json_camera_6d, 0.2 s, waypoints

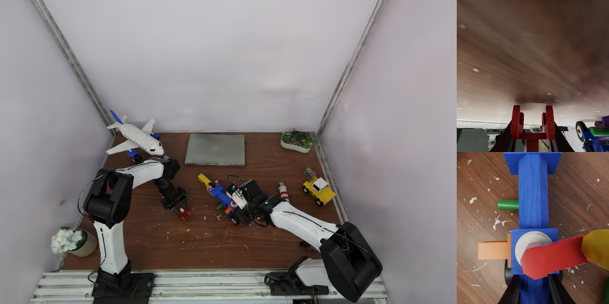R 49 238 871, -36 29 89, 69 -56 46, 28. L -194 251 913, 38 82 43, 70 -56 45, 34. Camera 896, 1 -63 -78
{"right": {"position": [0.049, 0.238, 0.871], "rotation": [-0.630, -0.776, -0.002, 0.690, -0.561, 0.457], "gripper": 0.028}, "left": {"position": [-0.194, 0.251, 0.913], "rotation": [-0.607, -0.134, 0.783, 0.700, -0.557, 0.447], "gripper": 0.034}}

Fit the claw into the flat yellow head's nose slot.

{"right": {"position": [0.049, 0.238, 0.871], "rotation": [-0.630, -0.776, -0.002, 0.690, -0.561, 0.457], "gripper": 0.014}, "left": {"position": [-0.197, 0.245, 0.900], "rotation": [-0.620, -0.131, 0.774, 0.700, -0.539, 0.469], "gripper": 0.021}}
